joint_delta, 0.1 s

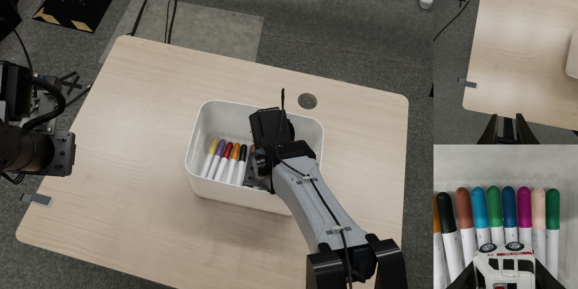R joints 26 113 80 -41 7 22, 393 -62 44, 30 1 -95, 4 -100 0, 57. L joints 13 72 79 -76 1 2, 256 288 235, 37 8 -93, 19 -98 -1, 22. Camera 61 -35 807, 44 12 -89, 27 -96 0

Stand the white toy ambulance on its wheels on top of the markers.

R501495495501500501514 L500500500500500500499
